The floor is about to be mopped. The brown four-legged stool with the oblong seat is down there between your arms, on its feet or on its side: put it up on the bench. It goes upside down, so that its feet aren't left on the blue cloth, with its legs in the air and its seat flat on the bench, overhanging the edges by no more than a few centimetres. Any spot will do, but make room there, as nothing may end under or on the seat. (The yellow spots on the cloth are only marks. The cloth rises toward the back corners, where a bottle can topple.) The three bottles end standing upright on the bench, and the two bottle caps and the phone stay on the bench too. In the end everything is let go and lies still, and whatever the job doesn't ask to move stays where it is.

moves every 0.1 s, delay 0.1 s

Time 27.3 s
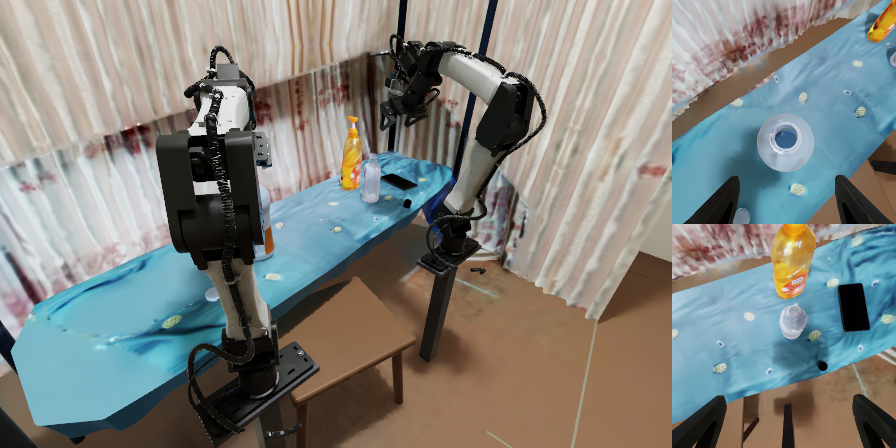C531 R545565505471582549586501550093 L448571433489572568599500517071

R507508489495500495500
R506507490495500496500
R506507490495500496500
R507506491495500496500
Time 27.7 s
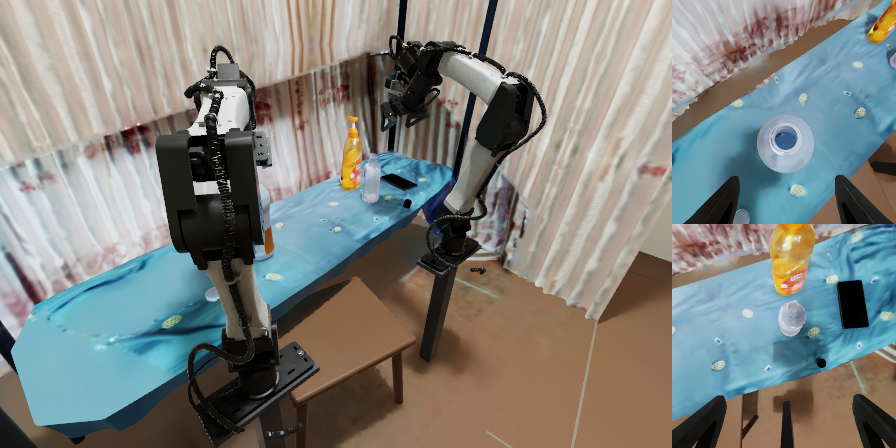C531 R545566505472583549586500550093 L448571433488572568599500517071

R506506491495500496500
R506506491495500497500
R506507491495500497500
R506507490495500497500
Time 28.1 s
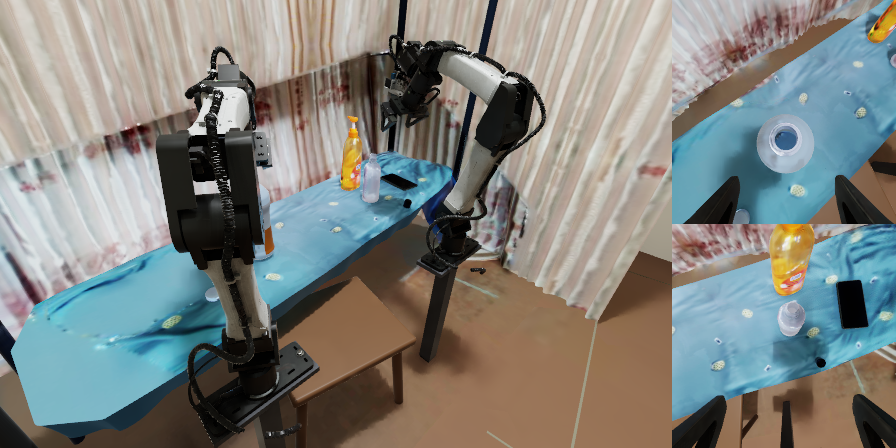C531 R545566505472583549586500550093 L448572433488572568599500517071

R506507490495500497500 L497508507
R506507490495500497500 L495517515
R506507490495500497500 L493524523
R506507490495500497500 L493526526
R505506492496500497500 L493519526
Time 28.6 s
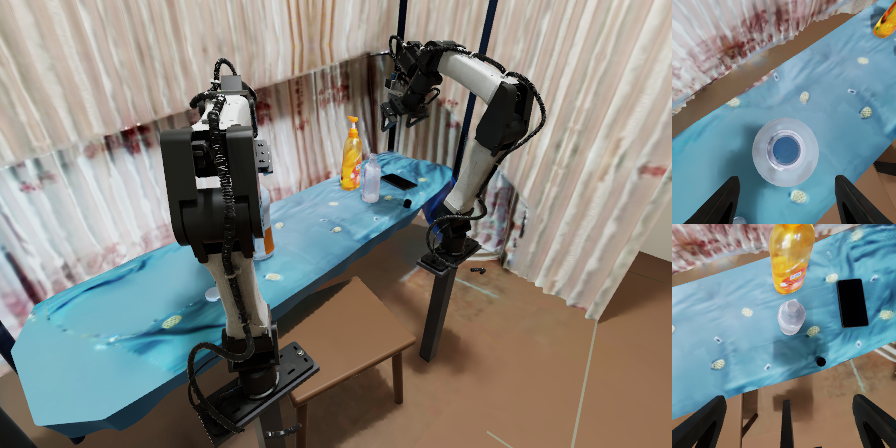C531 R546566504473584547586500550093 L447580438489575566599500517071

R504505494497500498500 L493514523503500500500
R503503496 L495504516504500501460
R502502498 L496499509504500501460
R501502498 L497496504503500500460
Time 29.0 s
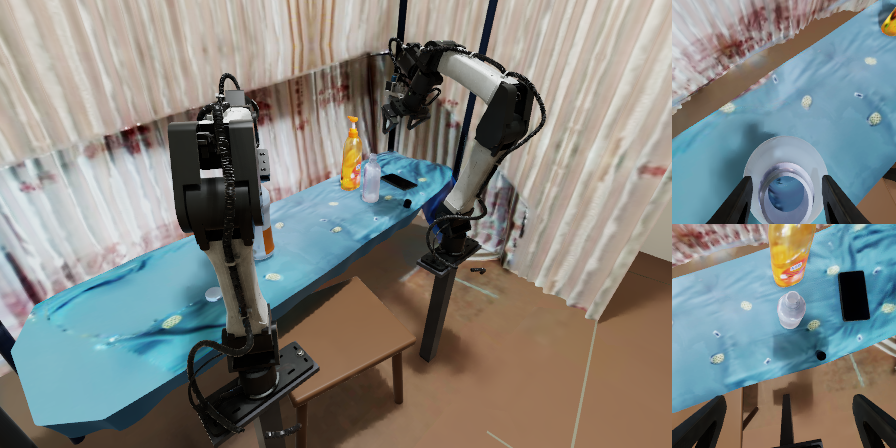C531 R547567503474585545586500550093 L446585443488574566599500517037

R501501498 L498496503502500500464
R501501498 L498495502502500500464
R501501498 L498496502502500500464
R501501499 L498496502
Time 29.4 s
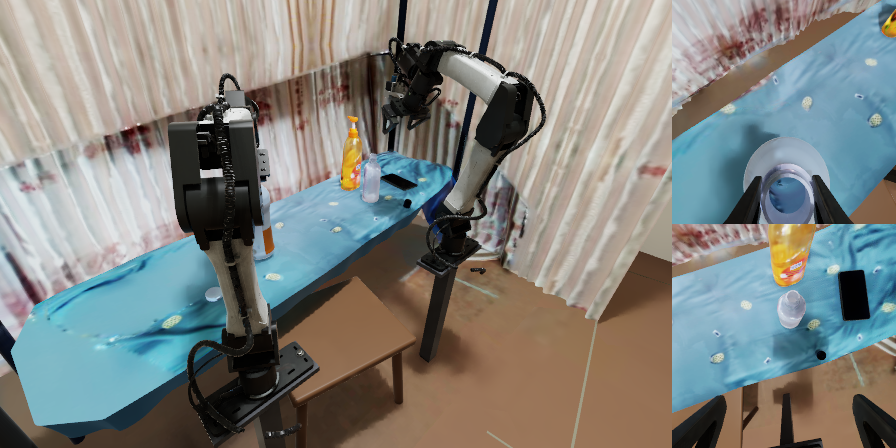C531 R547567502474585545586500550093 L446585443488574566598500517036

L498496502
L498496502
L498496502
L498496502
L499496503
L499496503
L499496503
L499496503
L499496503
L499496503
L499496503
L499496502
L499496502
L499496502
L499496502
L499496502
L500496502
L500496502
L500496502
L500496502
L500496502
L500496502
L500496502
L500496502
L497476503506499501490
L493456505511498502490
L479452493510493502490
L466449481509488502490
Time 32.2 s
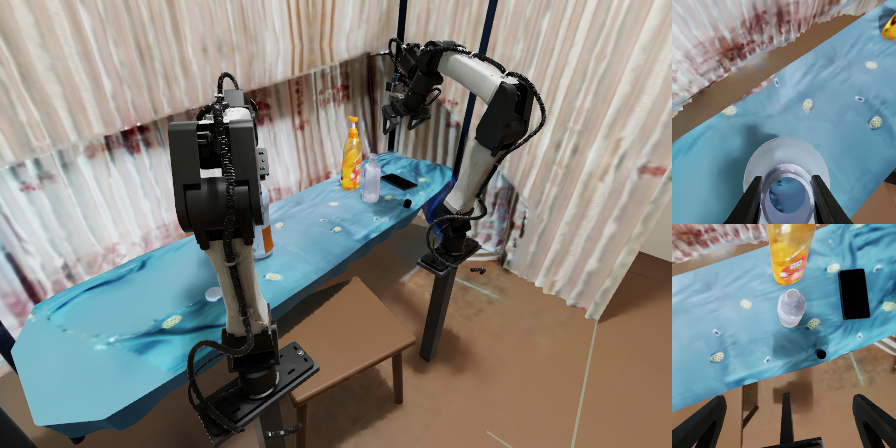C531 R547567502474585545586500550093 L445583444487572568598500518036

L454459465506483502490
L450466452504481501490
L451468445504480501490
L452469445504479502490
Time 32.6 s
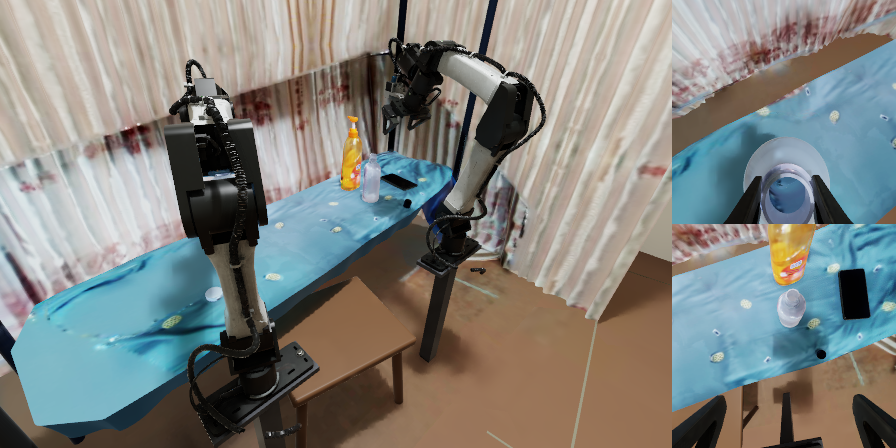C531 R547567502474585545586500550093 L425576436473570566593500538036

L454474446504480502490
L455481447503480502490
L457485449502480501490
L460487451502481501490
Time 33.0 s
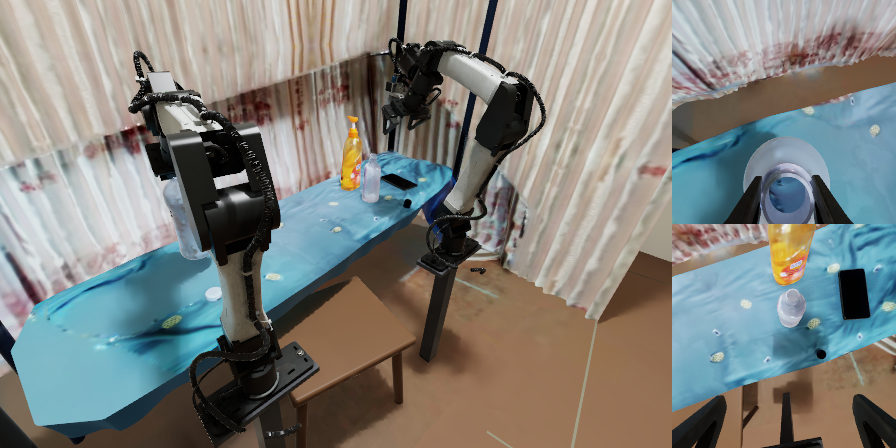C531 R547567502474585545586500550093 L406572421457568559581500559036

L467491457501484501490
L472494461501486502490
L483501472501490502490
L491509481501494502490
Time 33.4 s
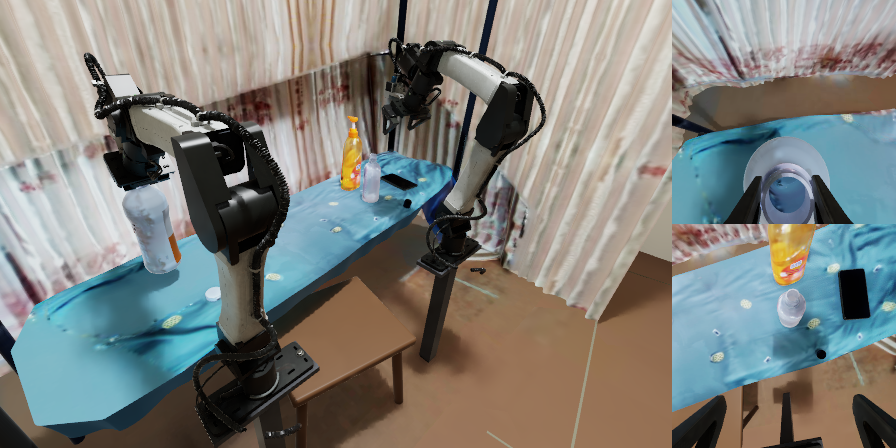C531 R547567502474585545586500550093 L393574409449570550569500572036

L500514488500497501490
L505514492500499501490
L505500495502500503490
L505499495
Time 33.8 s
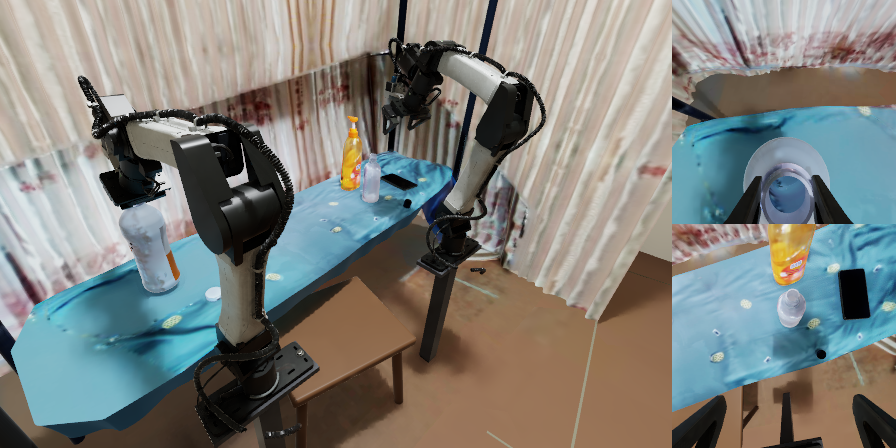C531 R547567502474585545586500550093 L393581407449572547568500573036

L505499496
L505499496
L505499496
L505499496
L505499496
